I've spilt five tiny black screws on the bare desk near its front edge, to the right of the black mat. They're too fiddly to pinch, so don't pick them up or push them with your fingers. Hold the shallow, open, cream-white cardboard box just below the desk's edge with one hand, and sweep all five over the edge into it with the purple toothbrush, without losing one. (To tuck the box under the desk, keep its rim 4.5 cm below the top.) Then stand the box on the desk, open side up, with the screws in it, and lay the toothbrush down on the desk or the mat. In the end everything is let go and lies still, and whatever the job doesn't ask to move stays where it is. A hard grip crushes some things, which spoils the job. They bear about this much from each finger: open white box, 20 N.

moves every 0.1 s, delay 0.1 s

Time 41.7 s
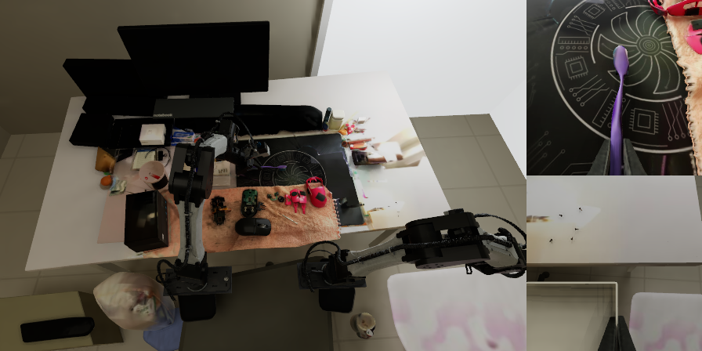C562 R640730319500578563600497504002 L500740386572569502504498400011

R503548500 L554441487504494497490
R503548500 L569453479503493497490
R503547500 L575464479503490496490
R502546500 L578473484504487496490
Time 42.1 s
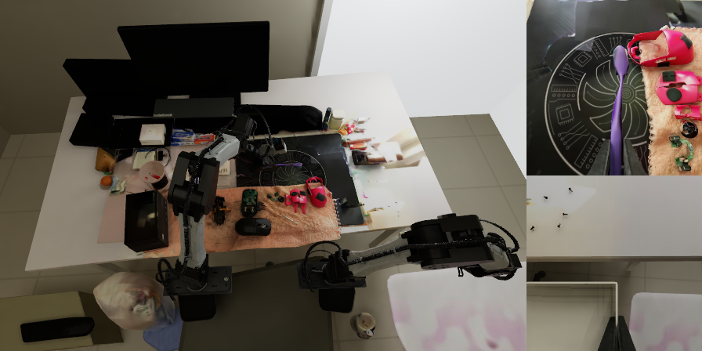C562 R640741319500578563600497504002 L519727376570571503506497400011

R501547500 L579476489505484494490
R500547500 L582475491507483493490
R500547500 L584472492508483492490
R499546500 L584472494509483490490
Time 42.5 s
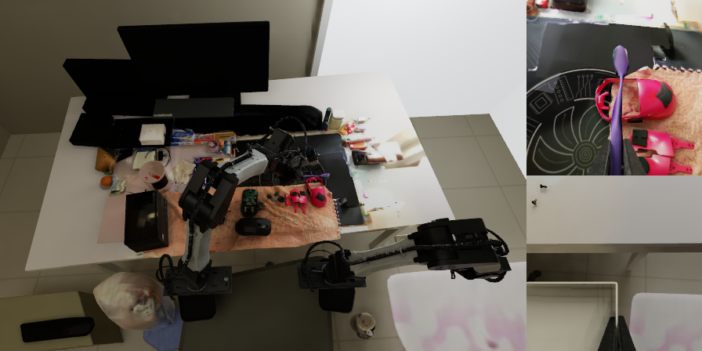C562 R641751319500578563600497504002 L543728365567574508515497401011

R499545500 L584474496509482489490
R498538500 L582479501509482488490
R497532501 L580486501508483488490
R496525502 L576490500507484487490
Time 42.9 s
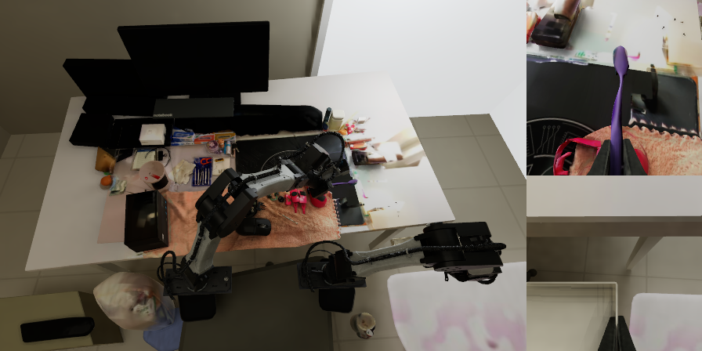C562 R641758319501578563600496504002 L563727358567573516523501403011

R495520504 L576489498507484486490
R493519509500501503500 L576487497508485485490
R492518513500501504500 L578485495508486485490
R491517517500501505500 L574487496508487485490
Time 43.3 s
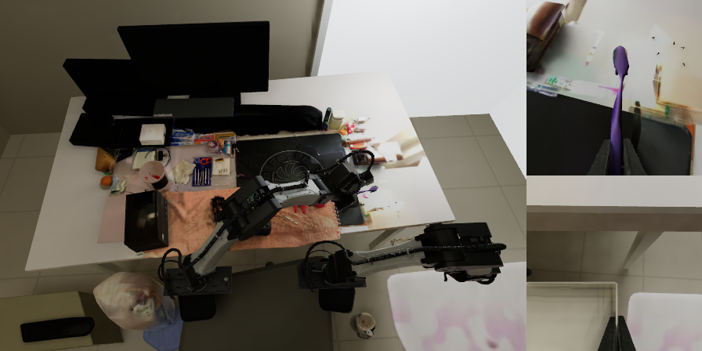C562 R642760319503578563600494503002 L585733352566571526533503406011

R492515521500501504500 L569490498507487485490
R492514523500501504500 L555496503506489486490
R492513523500501504500 L545499508505491487490
R495509520500502503500 L533496512504493488490
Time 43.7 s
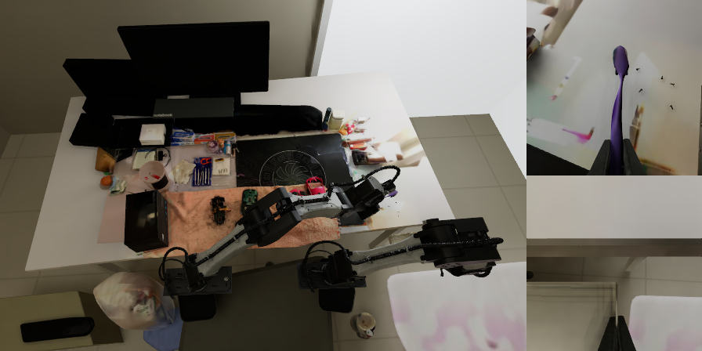C562 R641761323501578563600496504002 L599738349566568532539506408011

R495506517500502503500 L528490513504494488490
R495503512500502503500 L524482510504496488490
R497499509 L523477509504497487490
R498498507 L522477507504497487490
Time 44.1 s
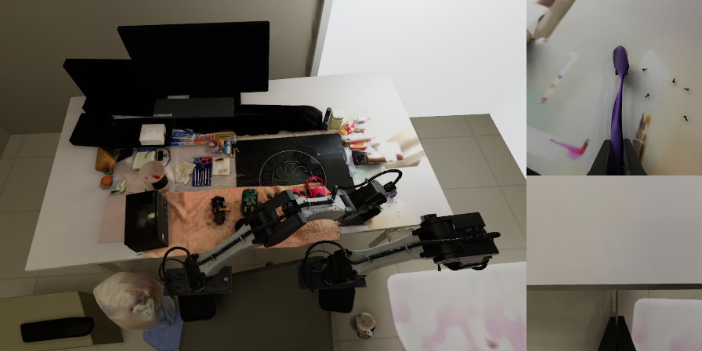C562 R640761327500578563600498503002 L602742351564568534542506409011

R498497507 L521478507504497488490
R498498507 L521478507504497488490
R497499507 L521478507504498488490
R497500506 L521478506504498488490
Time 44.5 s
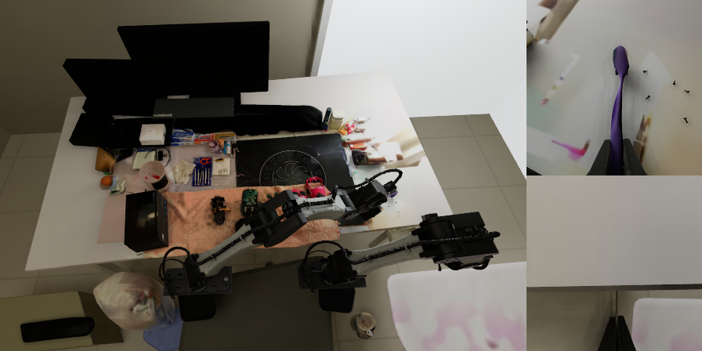C562 R640760327501578563600497502002 L602742351565568535543506410011

R497500506 L521479506504498488490
R497500506 L521479506504498488490
R497500506 L521478506504498488490
R497500506 L521479506504498488490
R497500506 L521479506504498488490
R498500504 L521479506504498488490
R498500502 L521479506504498488490
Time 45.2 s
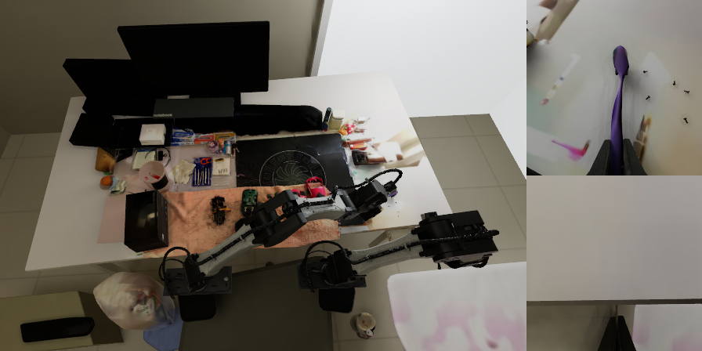C562 R640760328500578563600498502002 L602742351565568535543506410011

L521479506504498488490
L518480505504498489490
L514483503503499491490
L510487501502500494490
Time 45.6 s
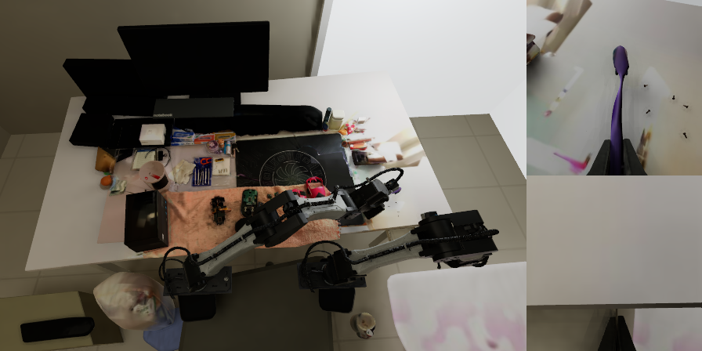C562 R639760329500578563600499502002 L605739353568563537544505411011

L508490501502500495490
L508491501502500495490
L507492501502500496490
L507493500501500496490
